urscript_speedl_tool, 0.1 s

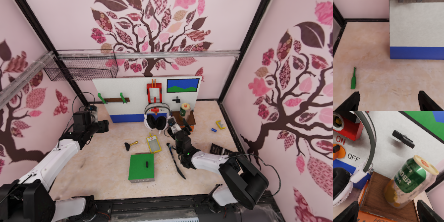R 77 629 463, -4 12 99, 87 -49 9, 77. L -381 632 458, -9 62 78, 100 3 9, 77. Camera 817, 1 75 66, 100 -1 0

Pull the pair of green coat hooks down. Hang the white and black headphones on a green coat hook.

speedl(in_tool([0.205, -0.041, 0.008, -0.04, 0.26, -0.68]), a=5) # right
rq_move(57) # right
speedl(in_tool([0.188, 0.016, -0.090, -0.05, -0.05, -0.02]), a=5) # left
rq_move(57) # left
